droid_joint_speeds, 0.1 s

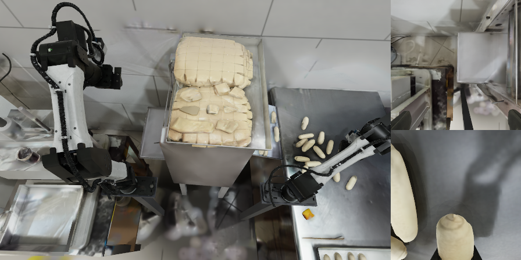R joints -57 149 94 -38 -1 -34, 233 -666 34, -1 5 -100, -40 -92 -4, 21. L joints 14 77 97 -84 5 12, 273 363 487, 45 2 -89, 1 -100 -2, 94. Camera -183 43 1047, 46 2 -89, 5 -100 0

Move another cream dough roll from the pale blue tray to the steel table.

[0.01, 0.06, -0.02, 0.09, 0.00, 0.00, 0.78, 0.00, 0.00, 0.00, 0.00, 0.00, 0.00, 0.00]
